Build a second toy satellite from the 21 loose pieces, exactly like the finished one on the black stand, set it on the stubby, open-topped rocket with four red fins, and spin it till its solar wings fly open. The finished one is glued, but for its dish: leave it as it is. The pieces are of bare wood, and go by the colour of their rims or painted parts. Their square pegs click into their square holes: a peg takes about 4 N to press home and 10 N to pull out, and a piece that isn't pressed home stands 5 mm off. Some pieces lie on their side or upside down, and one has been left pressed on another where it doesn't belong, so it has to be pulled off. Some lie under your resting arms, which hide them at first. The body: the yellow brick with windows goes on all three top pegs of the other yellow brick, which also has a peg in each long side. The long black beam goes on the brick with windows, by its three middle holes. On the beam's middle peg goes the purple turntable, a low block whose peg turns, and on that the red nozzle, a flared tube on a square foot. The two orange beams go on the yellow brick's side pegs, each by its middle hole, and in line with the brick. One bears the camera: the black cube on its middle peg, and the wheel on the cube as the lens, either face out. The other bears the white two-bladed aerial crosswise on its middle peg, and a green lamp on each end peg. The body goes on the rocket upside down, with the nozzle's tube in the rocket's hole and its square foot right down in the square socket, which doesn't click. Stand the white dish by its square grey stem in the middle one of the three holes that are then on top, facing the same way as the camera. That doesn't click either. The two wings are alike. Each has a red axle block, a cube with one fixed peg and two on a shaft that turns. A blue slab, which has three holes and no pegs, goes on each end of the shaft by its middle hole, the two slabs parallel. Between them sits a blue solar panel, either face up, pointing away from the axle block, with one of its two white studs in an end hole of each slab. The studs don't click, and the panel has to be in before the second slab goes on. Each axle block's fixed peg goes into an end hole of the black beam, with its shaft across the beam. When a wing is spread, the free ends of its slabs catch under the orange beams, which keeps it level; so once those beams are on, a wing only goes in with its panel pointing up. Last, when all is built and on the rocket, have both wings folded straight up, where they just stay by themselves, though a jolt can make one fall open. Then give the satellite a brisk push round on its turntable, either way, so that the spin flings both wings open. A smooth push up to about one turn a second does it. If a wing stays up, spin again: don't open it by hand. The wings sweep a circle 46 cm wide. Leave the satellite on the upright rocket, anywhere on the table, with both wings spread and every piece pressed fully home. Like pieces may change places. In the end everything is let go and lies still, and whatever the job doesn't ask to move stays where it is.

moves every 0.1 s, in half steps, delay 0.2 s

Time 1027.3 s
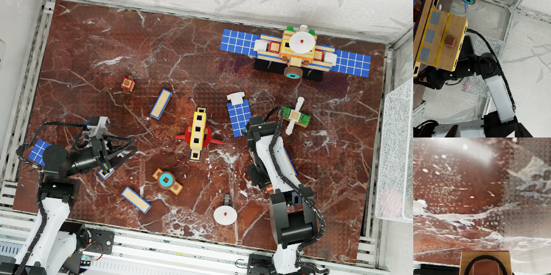C580 R548832272519586453593500537031 L455782297595505530494405532039

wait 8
R500504500
R500508500
R500512500
R500514502
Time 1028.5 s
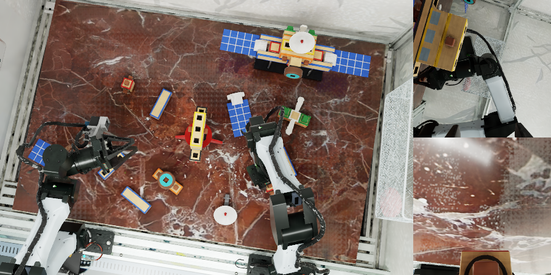C580 R548832272519586453593500537031 L455782297595505530494405532039

R498516502
R498518502
R498520502
R500522502
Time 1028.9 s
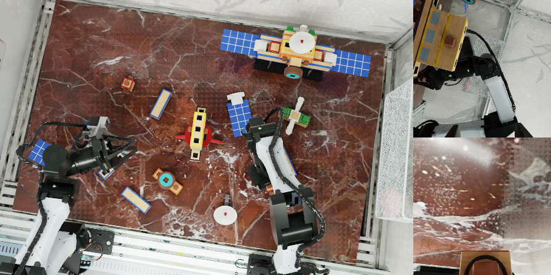C580 R548833272519587454593500537031 L455782297595505530494405532039

R500524502
R500524502
R500526502
R500526502
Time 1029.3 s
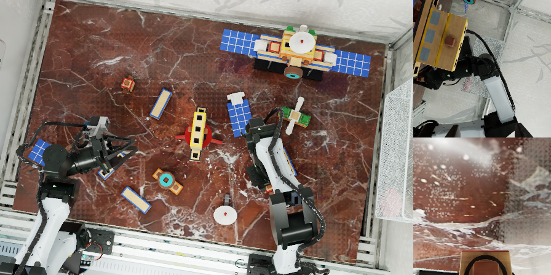C580 R548834272519587455593499537031 L455782297595505530494405532039

R500528500
R502530498
R502532498
R502532498
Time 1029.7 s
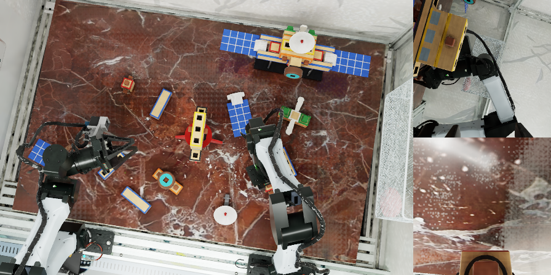C580 R547835273518588456593499537031 L455782297595505530494405532039

R502532498
R502532498
R502528498
R502524498
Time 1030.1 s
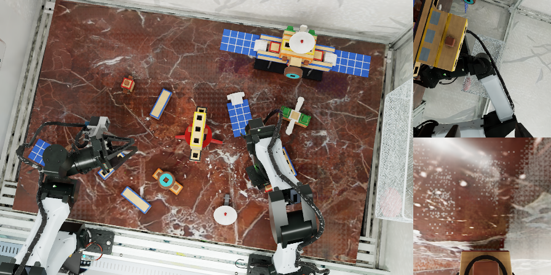C580 R547837273518588455593499537031 L455782297595505530494405532039

R502520498
R502518498
R502518498
R500500500500500500490
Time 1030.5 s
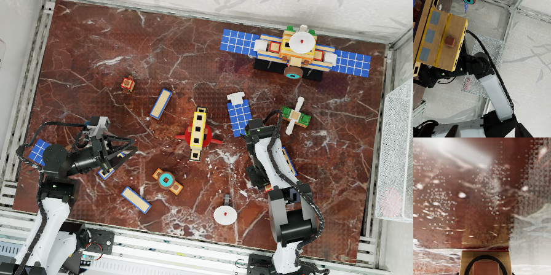C580 R547838273518588455593499537031 L455782297595505530494405532039

hold
R500498500
R500498500
R500496502
R498494502
R498494502
R499464506503502504490
R500434510507504507490
R502420512519510517490
R504412510528516526490
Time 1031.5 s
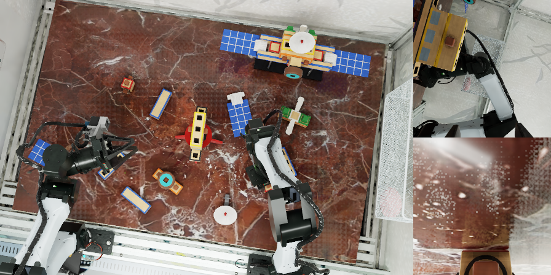C580 R547837273518587455593499537031 L455782297595505530494405532039

R510426511544522538490
R510448511554524546490
R505470519568522550490
R501476542583518552490
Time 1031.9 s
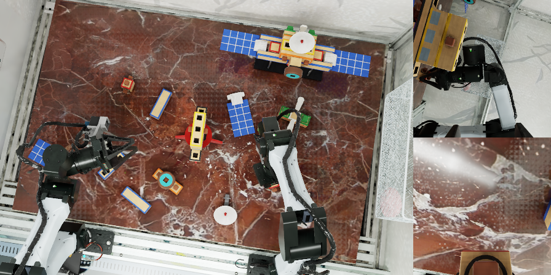C580 R550826273503596471596505527031 L455782297595505530494405532039

R497474559594512548490
R499468573602506543490
R500464579609500536490
R503460583611494527490
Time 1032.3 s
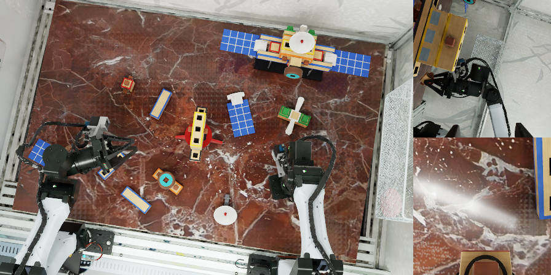C580 R553825272481598507597518518031 L455782297595505530494405532039

R505454584616488518490
R510444588619484510490
R511442585613482501490
R515436581606480494490
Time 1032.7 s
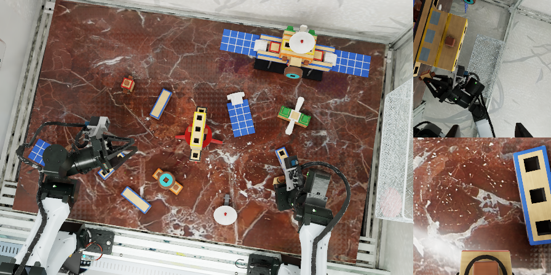C580 R555827276471583548595519523031 L455782297595505530494405532039

R513438573588480490490
R515442560573482489490
R512448551557484489490
R510460537543488491490
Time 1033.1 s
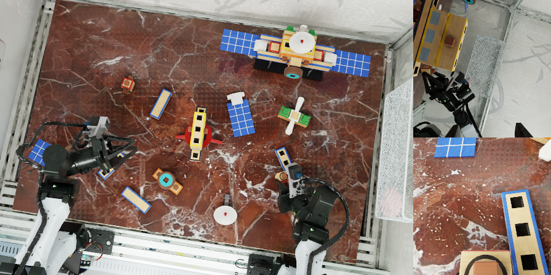C580 R557828281469563571594510532031 L455782297595505530494405532039

R507460531533490493490
R504458528527492494490
R504458524523492494490
R501462522521494495490
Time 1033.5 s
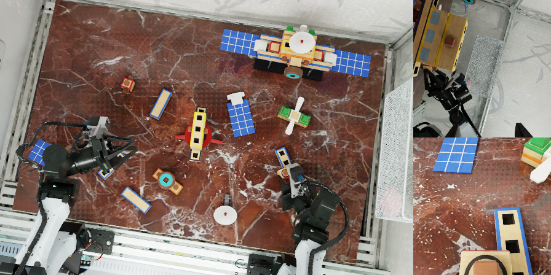C580 R558828283469557576594505535031 L455782297595505530494405532039

R501464520522494497490
R501464520520494497490
R503468518518494497490
R502476512512496496490
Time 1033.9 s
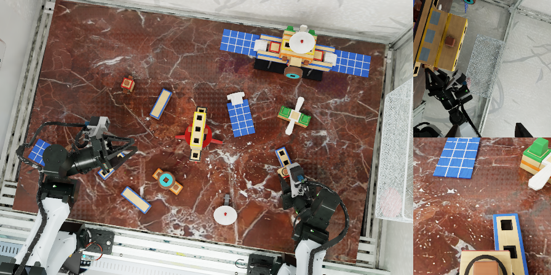C580 R558826284468554578593503536031 L455782297595505530494405532039

R502482510510498496490
R501488508
R503490506
R500496502
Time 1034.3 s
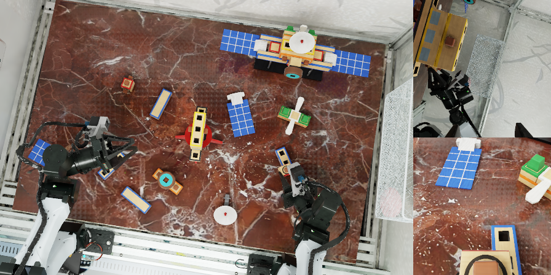C580 R558824285467550580593500538031 L455782297595505530494405532039

hold
hold
hold
hold
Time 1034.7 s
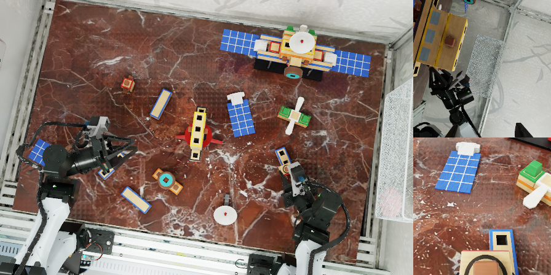C580 R558823286467550581593500538031 L455782297595505530494405532039

R508508511
R512514522
R517522532
R518522538
R518516538
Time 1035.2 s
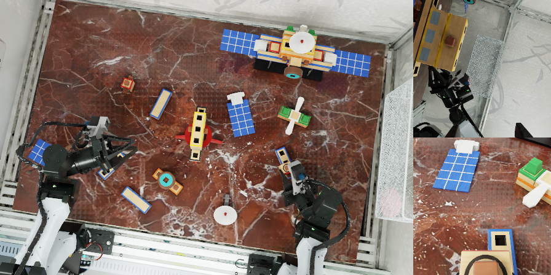C580 R559826287467551579593502538031 L455782297595505530494405532039

R518510538508500497490
R514500528508500497490
R511496519506500497490
R505502509
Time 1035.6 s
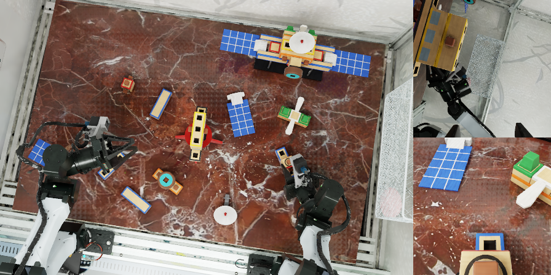C580 R561829292467551579593501538031 L455782297595505530494405532039

R503514504
R500524500
R497526494
R497522492
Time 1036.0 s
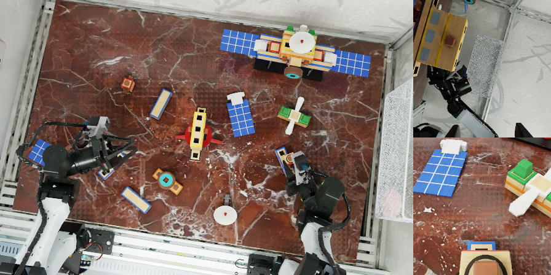C580 R562829294467549581593499538031 L455782297595505530494405532039

R496518490
R496518488
R494518489494500503490
R494520487494500503490
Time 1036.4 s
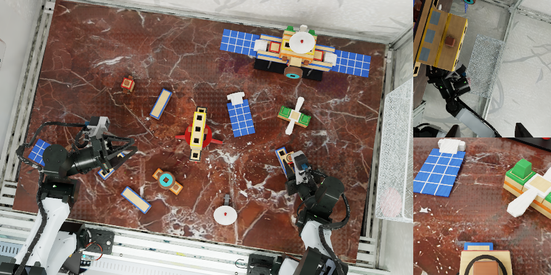C580 R562829295468548581593498538031 L455782297595505530494405532039

R494520487492500503490
R494518489494500503490
R497510492
R499506494
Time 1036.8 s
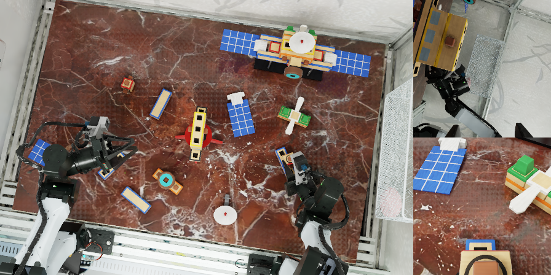C580 R562830294467549581593499538031 L455782297595505530494405532039

R500502498
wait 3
R500502500
R500504500498500500490
R500504498
hold
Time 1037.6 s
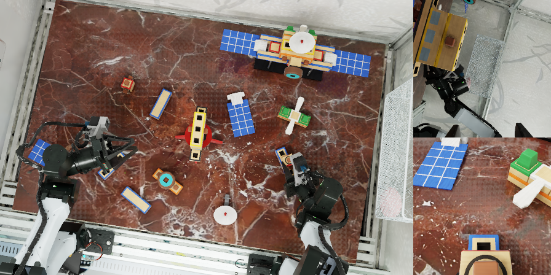C580 R562832293467550580593500538031 L455782297595505530494405532039

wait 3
R500504498
R500504498498500500490
R500506498
R500506498496500503490
R500508498
R500508498
R498506498
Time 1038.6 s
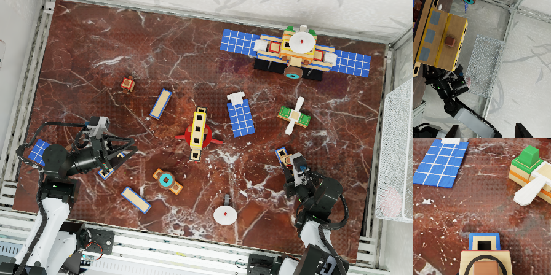C580 R562832293467551580593501538031 L455782297595505530494405532039

hold
hold
hold
R498504500502500500490
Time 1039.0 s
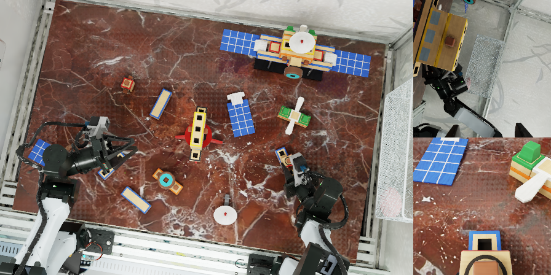C580 R562833293467551579593502538031 L455782297595505530494405532039

R498508498504500499490
R496528486494502501490
R496546472482506503490
R493566457469508507490
R491584443457510509490
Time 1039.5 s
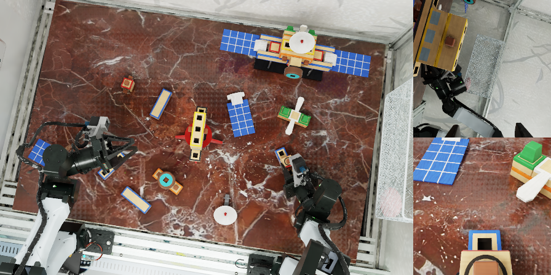C580 R561834292467550580592500538031 L455782297595505530494405532039

R488600425447512510490
R484612411439512511490
R485610413441512511490
R485608413441512513490
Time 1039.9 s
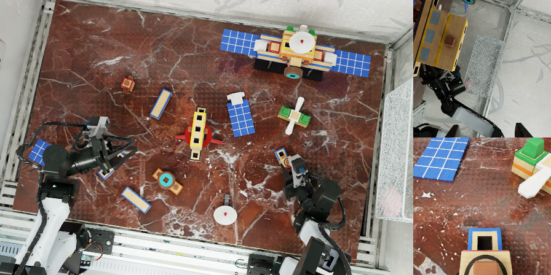C580 R561835292467550580592500538031 L455782297595505530494405532039

R491574443459510508490
R495546468475508506490
R498522486488504502490
R501496506502500500490
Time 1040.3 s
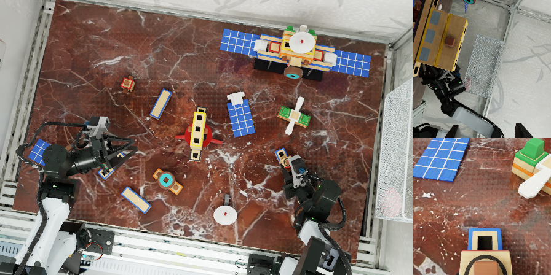C580 R561835292467550580592500539031 L455782297595505530494405532039

R503498504
R503500504
hold
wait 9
R502500500500502500517
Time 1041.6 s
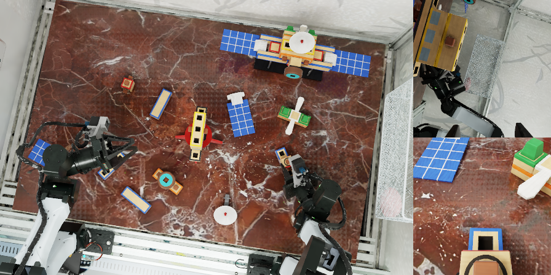C580 R561835292467550580592500539031 L455782297595505530494405532039

R502500500500502500517
R502500500500502500516
hold
hold
hold
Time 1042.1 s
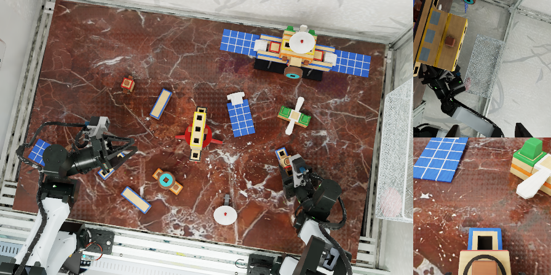C580 R562835292467550580593501538047 L455782297595505530494405532039

R499502492498500498500 L488512500488484502500
R498504484 L476522502477470506500
R501498480 L464532500461454512505
R503490479 L455544499450446516505
R509482478502498500500 L443568501435438524507
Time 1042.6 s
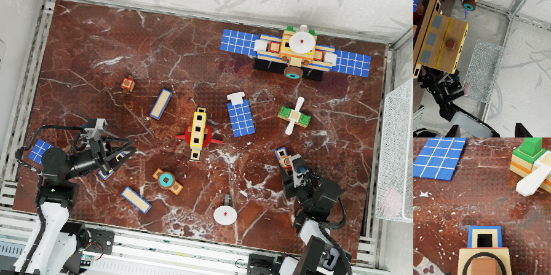C580 R562835291467551580593501537047 L453781296592507539493406534040

R506480475 L436580502428434529505
R503480467500492502500 L431592501423436540507
R500480460500490502500 L426606495418438547505
R499480456500490502500 L421606488422442557506
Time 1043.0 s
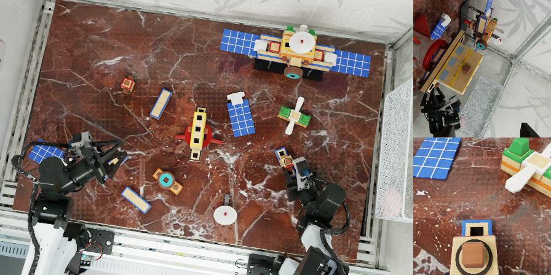C580 R565832289470551581594500535047 L445787296575530559490417554049

R497480456500490502500 L416608481425446564500
R489488467499490504500 L413600475434452573506
R484494478499490504500 L409592472442458580505
R482498489499490504500 L404584470449466587507
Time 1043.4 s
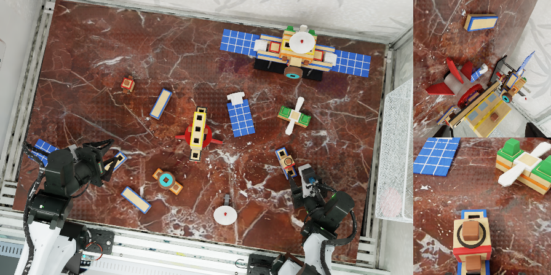C580 R568829284471550581594499535047 L436800296547567557494437578056

R487494494502492502500 L402576471455470590500
R491492497504494501500 L400568471464478595506
R492490499504494501500 L400560471471486598500
R494490499504496501500 L398552471477494603506
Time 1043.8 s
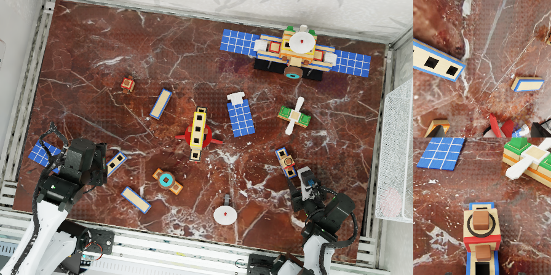C580 R566830282468552579593501537047 L427813293509591541507459591064

R496492501 L396550472482500604500
R500496500 L399542475490506605506
R500500500 L399540475494510604500
L407538474496516602505
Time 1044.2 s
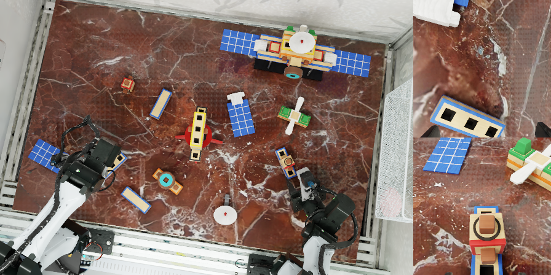C580 R565829282466550580592501538047 L417823291468589532525475594071

L416534479501520597500
L434528482505520582500
L449520484506518568500
L465500493511512545500
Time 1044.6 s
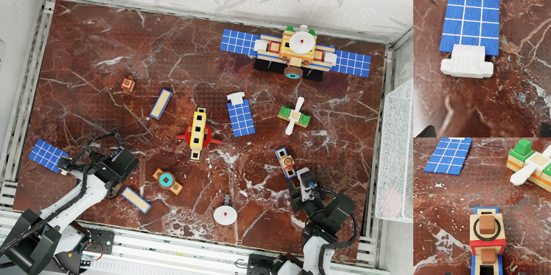C580 R565828282466550580592501538047 L406833286435569532542497591075

L471486498511506529500
L476478500509502517500
L475478496504502514500
L477480493502500514500
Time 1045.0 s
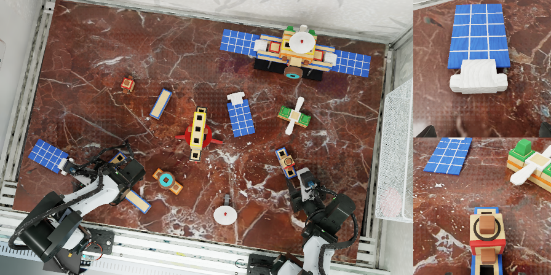C580 R565828282466550580592501538047 L404835286429559538546498589075

L476480492500502514500
L478482491498502514500
L478484489498502514500
L478484489498502514500
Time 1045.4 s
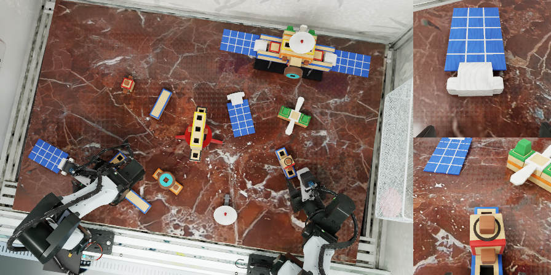C580 R565829282466550580592501538047 L404834286429559539546496589075

L476484490496500515500
L480486491496500515500
L485488492496500511500
L489492494497500509500
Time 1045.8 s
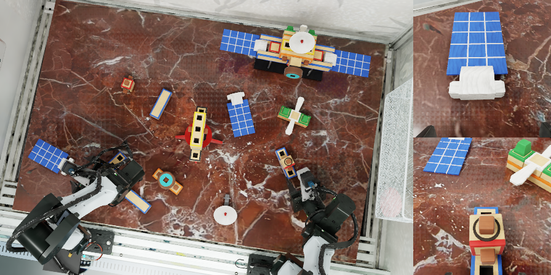C580 R565828282466550580592501538047 L403833286427556540546498589075

L493496495
L497500496
hold
hold
